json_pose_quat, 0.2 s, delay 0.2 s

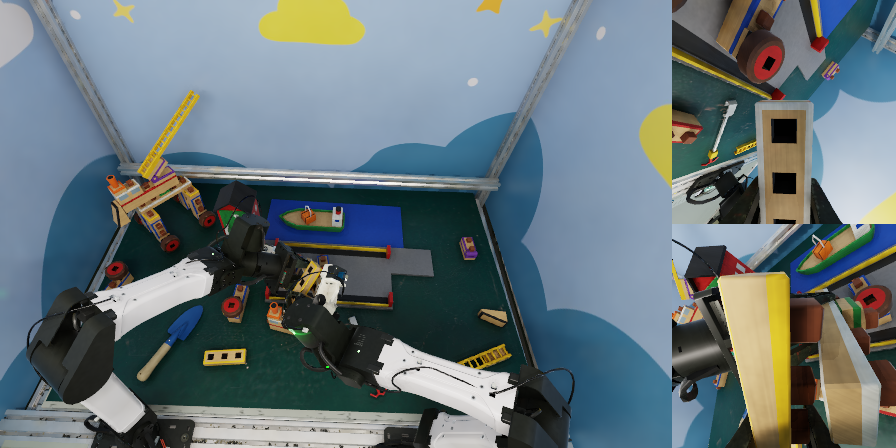R 234 -8 207, 76 42 -49, 1 -76 -64, 27. L 319 -26 172, 20 -82 -53, 63 -31 71, 31. Camera -115 -76 901, 62 -1 -78, 3 -100 3
{"right": {"position": [0.234, -0.008, 0.207], "rotation": [0.313, -0.852, 0.140, -0.396], "gripper": 0.027}, "left": {"position": [0.319, -0.026, 0.172], "rotation": [0.478, 0.804, 0.345, -0.080], "gripper": 0.031}}

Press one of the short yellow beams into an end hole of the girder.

{"right": {"position": [0.235, -0.012, 0.197], "rotation": [0.315, -0.852, 0.137, -0.395], "gripper": 0.000}, "left": {"gripper": 0.000}}
